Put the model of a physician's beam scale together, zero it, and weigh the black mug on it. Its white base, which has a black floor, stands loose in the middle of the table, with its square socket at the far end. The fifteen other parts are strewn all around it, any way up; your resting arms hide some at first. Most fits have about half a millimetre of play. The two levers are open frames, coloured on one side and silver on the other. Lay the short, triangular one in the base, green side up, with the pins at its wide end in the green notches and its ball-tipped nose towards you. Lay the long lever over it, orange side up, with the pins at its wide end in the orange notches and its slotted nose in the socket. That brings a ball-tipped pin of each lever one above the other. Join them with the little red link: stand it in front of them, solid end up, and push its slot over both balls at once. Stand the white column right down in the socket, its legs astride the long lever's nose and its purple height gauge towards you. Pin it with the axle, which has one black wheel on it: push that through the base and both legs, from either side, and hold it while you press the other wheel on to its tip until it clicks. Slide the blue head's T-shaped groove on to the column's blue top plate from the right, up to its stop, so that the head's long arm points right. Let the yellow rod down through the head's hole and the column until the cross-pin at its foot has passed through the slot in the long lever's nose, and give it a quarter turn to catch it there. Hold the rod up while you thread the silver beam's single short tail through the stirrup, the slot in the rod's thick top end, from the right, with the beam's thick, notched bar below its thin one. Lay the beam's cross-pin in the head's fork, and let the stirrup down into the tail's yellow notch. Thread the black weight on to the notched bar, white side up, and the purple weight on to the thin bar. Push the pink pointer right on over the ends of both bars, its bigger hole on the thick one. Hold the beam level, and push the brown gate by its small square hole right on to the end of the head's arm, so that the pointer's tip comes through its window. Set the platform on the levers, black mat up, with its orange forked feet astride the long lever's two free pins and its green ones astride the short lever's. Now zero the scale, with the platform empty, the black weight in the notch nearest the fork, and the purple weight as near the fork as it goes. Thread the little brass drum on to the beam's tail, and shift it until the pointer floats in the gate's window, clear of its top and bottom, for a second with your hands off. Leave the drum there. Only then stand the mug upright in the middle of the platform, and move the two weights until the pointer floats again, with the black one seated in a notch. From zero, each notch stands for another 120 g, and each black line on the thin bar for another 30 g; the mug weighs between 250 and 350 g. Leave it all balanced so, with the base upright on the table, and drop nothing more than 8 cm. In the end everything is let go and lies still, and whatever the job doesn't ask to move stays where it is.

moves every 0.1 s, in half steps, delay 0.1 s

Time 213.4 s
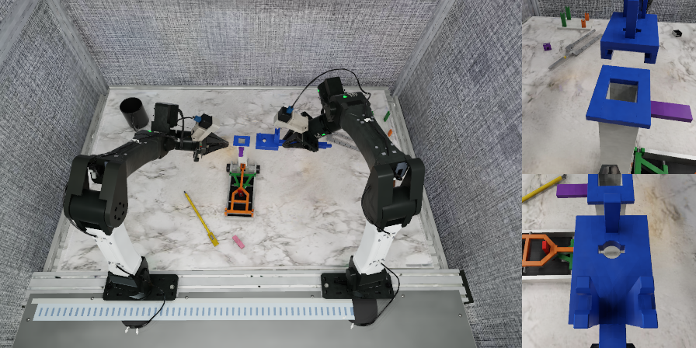C561 R520684382428569497502507600014 L479691390594531510512496401000

R484500505
R488500508
R490500507
R490500507
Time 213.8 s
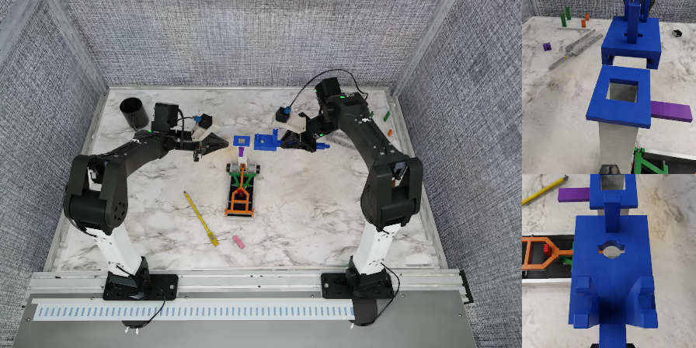C561 R519684382427569496502508600014 L479691390594531510512496401000

R490498507
R489498505
R490498507
R490498507
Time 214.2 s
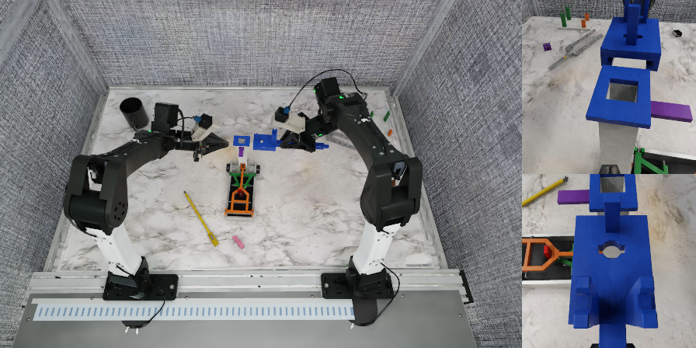C561 R518684382427569496502508600014 L479691390594531510512496401000

R493500507
R494498506
R494498506
R496500505
